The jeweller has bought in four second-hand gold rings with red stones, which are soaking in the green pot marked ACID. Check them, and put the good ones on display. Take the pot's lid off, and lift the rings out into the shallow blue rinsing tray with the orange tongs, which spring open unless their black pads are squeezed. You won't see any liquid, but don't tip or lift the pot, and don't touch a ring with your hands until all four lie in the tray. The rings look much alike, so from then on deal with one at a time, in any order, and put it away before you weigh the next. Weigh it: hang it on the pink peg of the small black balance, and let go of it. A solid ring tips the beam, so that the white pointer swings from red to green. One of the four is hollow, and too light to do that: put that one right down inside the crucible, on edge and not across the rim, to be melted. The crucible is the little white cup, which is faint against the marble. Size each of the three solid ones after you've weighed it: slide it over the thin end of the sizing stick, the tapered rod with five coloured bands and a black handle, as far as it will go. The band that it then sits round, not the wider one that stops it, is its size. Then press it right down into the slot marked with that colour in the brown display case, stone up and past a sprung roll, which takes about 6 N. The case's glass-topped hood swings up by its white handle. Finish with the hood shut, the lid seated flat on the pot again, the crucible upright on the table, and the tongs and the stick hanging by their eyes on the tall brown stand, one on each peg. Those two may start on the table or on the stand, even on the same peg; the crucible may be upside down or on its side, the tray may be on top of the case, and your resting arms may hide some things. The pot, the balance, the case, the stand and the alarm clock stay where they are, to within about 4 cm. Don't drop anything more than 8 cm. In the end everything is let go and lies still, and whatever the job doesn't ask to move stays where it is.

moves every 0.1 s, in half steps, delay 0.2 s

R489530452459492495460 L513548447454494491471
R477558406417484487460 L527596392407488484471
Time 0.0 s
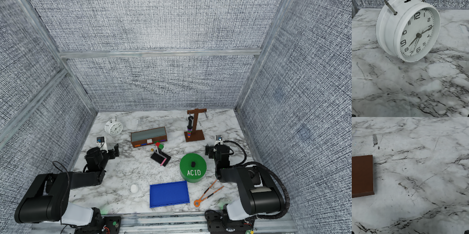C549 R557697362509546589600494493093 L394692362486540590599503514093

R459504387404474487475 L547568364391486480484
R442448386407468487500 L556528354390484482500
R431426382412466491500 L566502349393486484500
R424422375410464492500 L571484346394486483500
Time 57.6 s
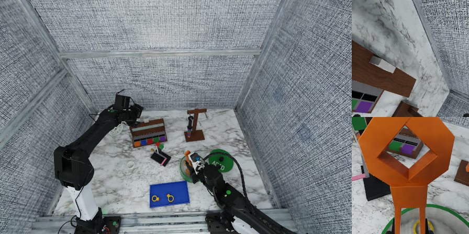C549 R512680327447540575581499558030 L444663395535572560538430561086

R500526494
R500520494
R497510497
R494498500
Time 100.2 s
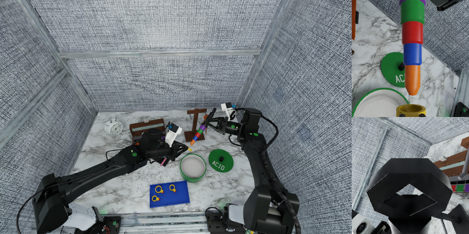C549 R531633357411513544530588536020 L508647332586540532549454426012

hold
hold
L499504499
L499504499
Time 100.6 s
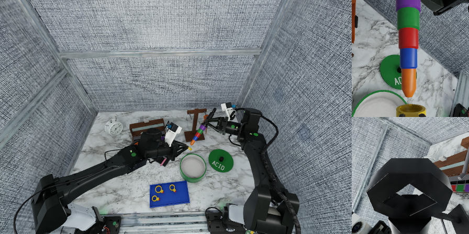C549 R531633357411513544530588536020 L508646332586539533549454426012

L499504499
L499504499
L499504499
L499504499
L499504499
L499506499
L499504499
L502504504
L505500510500500500490
L508498512
L511496518
L509504516
L512514519
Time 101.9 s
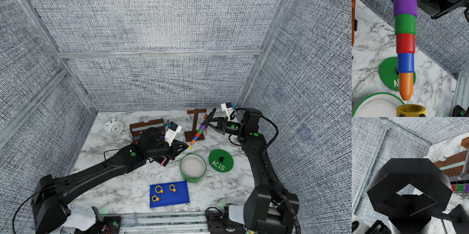C549 R531633357411513544530588536020 L509644332587538533548454425012

L514518521
L515516522
R497500497 L514512523
R496500496 L515508525
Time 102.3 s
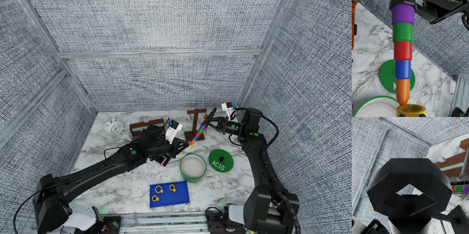C549 R532633357411513545531588536020 L509642333586538533549454426012

R496500496 L517506526
R496502496 L520504526
R495502493 L521500527
R495502493 L520494529
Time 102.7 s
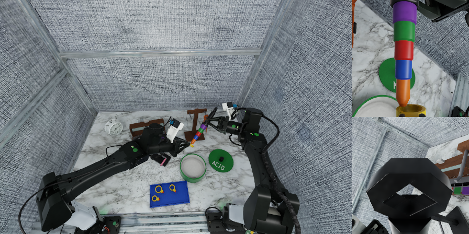C549 R532633358412513546532587536020 L510643334586540531549453426012

R494502492 L520490532507498495490
R493502493 L522486533508498494490
R493502493 L523482534510498492490
R496502496 L523480534510498492490
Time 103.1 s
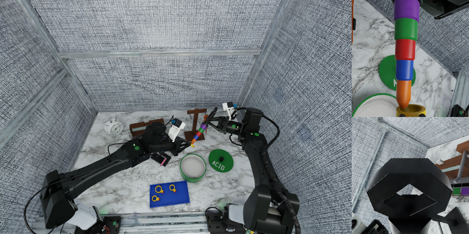C549 R532633358412513546532587537020 L512644335585543530549453427012

L521490530507500495490
R506502505 L518500527
R506502505503506497490 L518500527
R506502505503506497490 L518498527
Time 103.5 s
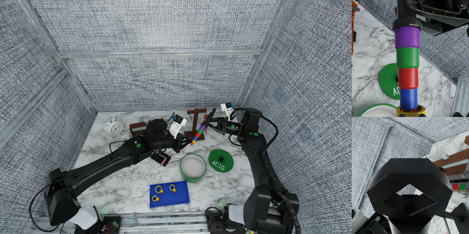C549 R531633356410512542529589536020 L514640338586540532549454426012

R506502505503506497490 L517500526
R506502505503504497490 L515500525
R504502504 L515500522
R503502503 L515500522
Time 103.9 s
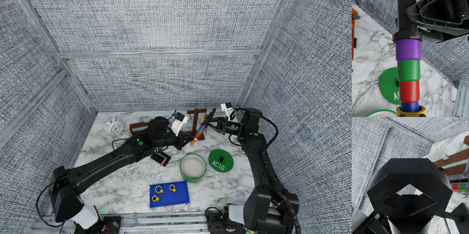C549 R531633357410512543529589535020 L515639340586539533549454426012

L517498523
L517498523
L517496523
L518494522
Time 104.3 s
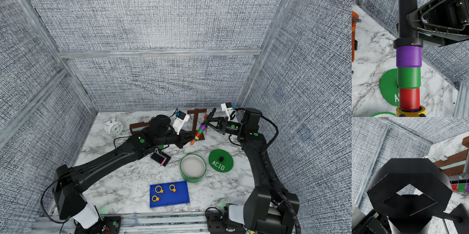C549 R531633357411513543530589536020 L517638342586540533549454426012

L520490523
L520486523504500496490
L521484524505500494490
L520486523504502496490
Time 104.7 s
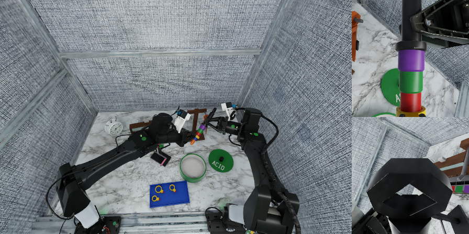C549 R531633357411513544531588536020 L518638343585541533550454427012

L518486522504502496490
L518488522
L518490522
L518490522
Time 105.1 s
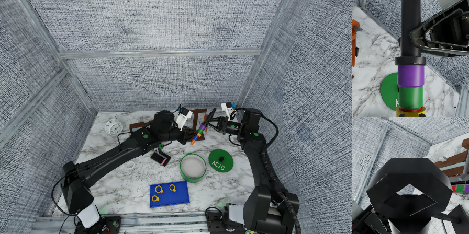C549 R531633357411513543530588537020 L520637345585541533550454427012

L520488523504502496490
L520486526505500494490
R496502499 L518484527505500494490
R494502497 L520482529507500493490
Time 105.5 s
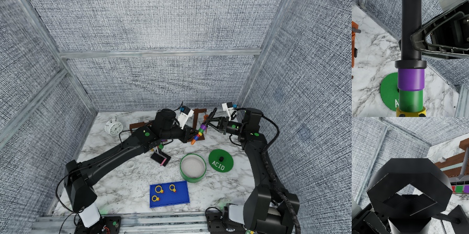C549 R532633357411513545531588536020 L521636346585542532550454427012

R493500496 L523478531507498493490
R493500496 L500500500500500500490
R491500495503496500490 L500500500
R490498493504494501490
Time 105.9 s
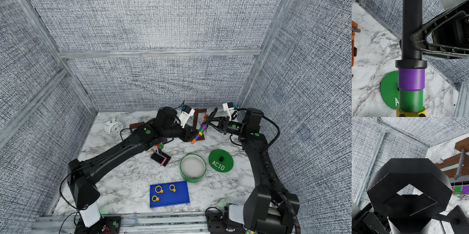C549 R533633358412513546531589534020 L521637347585544530550453427012

R490498493506494500490
R491494495506496500490
R493492496506496500490 L503494503
R496492496506496500490 L503494503
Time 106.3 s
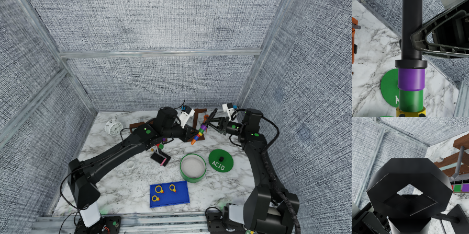C549 R533634358412514546531589533020 L521637346584545530551453427012

R497492497506496500490 L504494504
R497492497506496500490 L504494504
R497492497 L504494504
R497492497 L504494504
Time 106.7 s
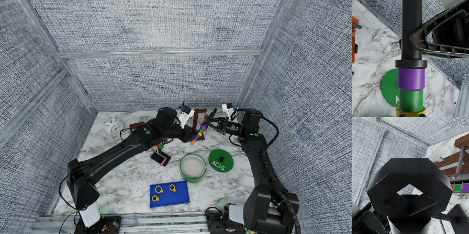C549 R532634358412514545531589534020 L521637346584545530551454427012

R497492497 L501484496509500487490
R497494497 L498476490517498478490
R498494496 L486490474516498479490
R504494498 L477504466511498485490
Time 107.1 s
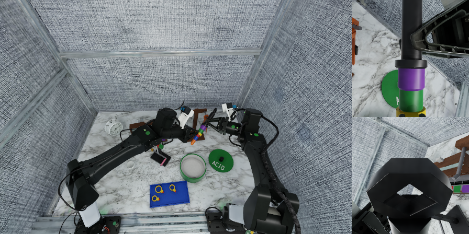C549 R532634358412513545532588536020 L520638346585543531550454426012

R512498505496506502490 L470518459504498493490
R513500509494510500490 L465530458
R512502511494510500490 L462534458497498503490
R512502511496510499490 L461540457496498504490
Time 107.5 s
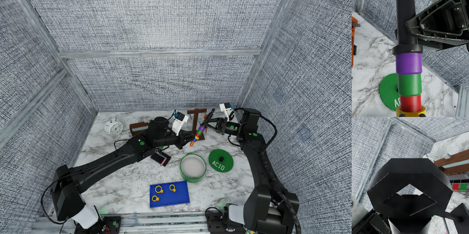C549 R530633356409511540528588539020 L516639341588534534547455424012

R512504511497508497490 L450562457486494512490
R509504508499506499490 L438584458477490520490
R506504505 L416592497463472532490
L400598536450456544490
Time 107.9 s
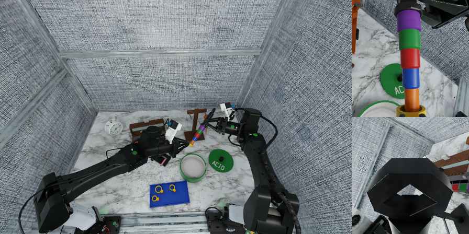C549 R531633357410512543529588537020 L508644334587535535548454425012

L380598580447440550490
L363592608448428552490
L362590618455424551490
L360602614456424552490
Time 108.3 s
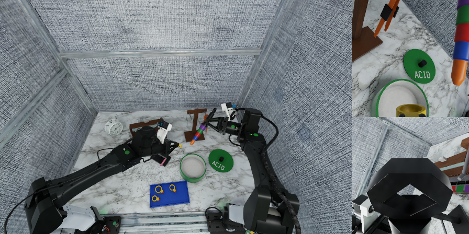C549 R531633357411513544530588536020 L495650341574550545567451444012

L357618602459426555490
L354624597460426556490
L354634584465430560490
L357638576468434563490
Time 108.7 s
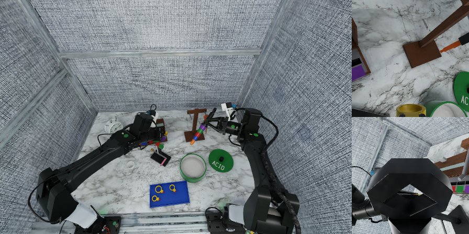C549 R531633357411512544531588537020 L477657362544567560589460480012

L373638561471444560490
L388634553473452557490
L418618534478468545490
L443604521481480534490
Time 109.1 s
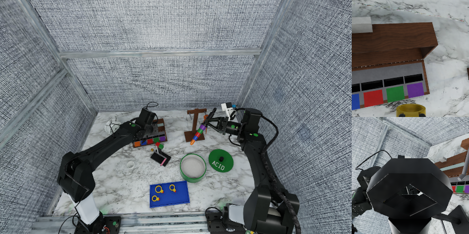C549 R531633357411512544530588537020 L461673378509578562597480511013

L458596502480488525490
L464594498481492518490
L468576493482494517490
L470564486482494517490
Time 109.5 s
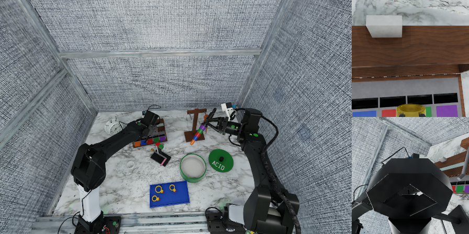C549 R531633357411513544530588536020 L455685384495581559598491520013

L471558479481494515490
L470558476480494517490
L469558475480496517490
L469558475480496517490
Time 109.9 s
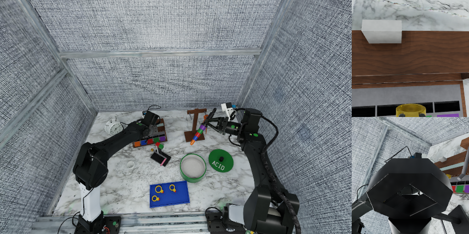C549 R531633357411513544530588536020 L455686386495580560597490521013

L472552475480496517490
L475540474482496514490
L480524477486498509490
L488510484492498506490
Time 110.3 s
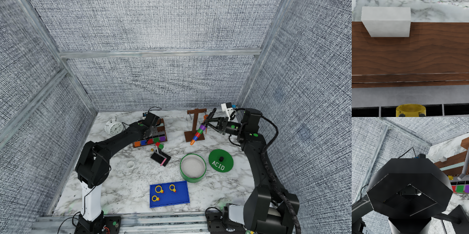C549 R531633357411512544530588536020 L453692385491582557597495522013

L492504490
L497500495
hold
hold
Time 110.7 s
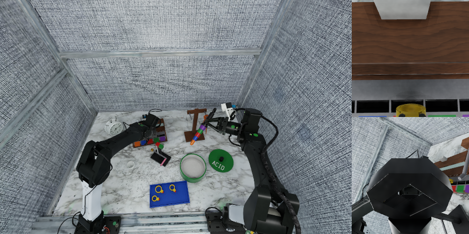C549 R531633357411512544530588537020 L451694383488584553597500523013

L504496501
L504496501
L503496503
L504496501
L503496503
L503496503
L503496503
L503496503
L503496503
L503496503
L503496503
L501502501
L500506500
L500512500
L499518499500502500490
L497518497
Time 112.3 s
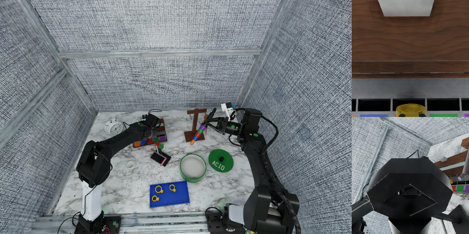C549 R531633357411512544530588537020 L451694382487584552597500524013

L499520499
L499524499
L499524499
L499522499
